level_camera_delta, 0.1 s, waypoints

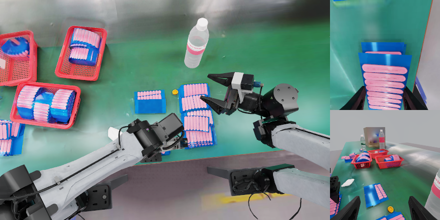R 128 520 207, -94 1 35, 35 2 94, 72. L -45 666 42, 0 100 0, 6 0 -100, 55. Camera 700, 0 97 26, 100 0 0

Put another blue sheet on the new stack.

R500499500500499500500 L503513501500500501517
